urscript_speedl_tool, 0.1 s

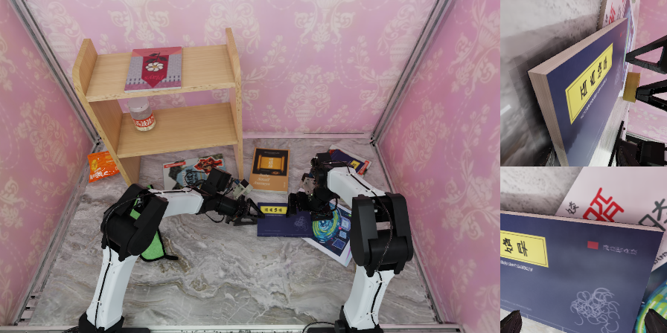R 168 831 470, -31 95 2, 95 31 2, 89. L 27 846 470, 88 46 -14, 45 -89 -9, 49. Camera 877, 0 78 63, 100 0 0

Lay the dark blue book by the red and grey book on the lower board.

speedl(in_tool([-0.002, -0.001, 0.011, -0.01, -0.06, 0.02]), a=5) # right
rq_move(7) # right
speedl(in_tool([0.018, 0.024, 0.002, -0.05, 0.04, 0.08]), a=5) # left
rq_move(116) # left
